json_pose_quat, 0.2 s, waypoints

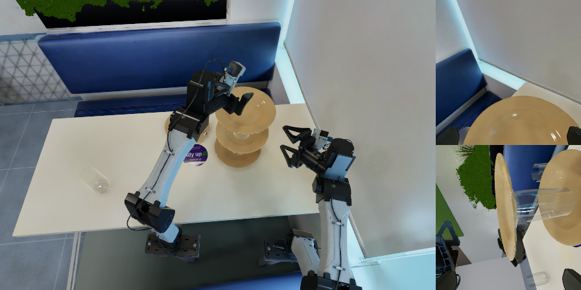R 301 -159 346, 76 61 -22, -19 -12 -97, 92. L 419 -2 457, 72 -65 -24, -68 -72 -9, 92. Camera -117 46 1003, 51 2 -86, 4 -100 0
{"right": {"position": [0.301, -0.159, 0.346], "rotation": [0.566, -0.701, 0.346, -0.263], "gripper": 0.092}, "left": {"position": [0.419, -0.002, 0.457], "rotation": [0.194, 0.721, -0.316, 0.585], "gripper": 0.092}}

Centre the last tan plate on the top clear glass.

{"right": {"position": [0.298, -0.162, 0.347], "rotation": [0.562, -0.705, 0.346, -0.260]}, "left": {"position": [0.418, -0.002, 0.457], "rotation": [0.195, 0.721, -0.316, 0.586]}}
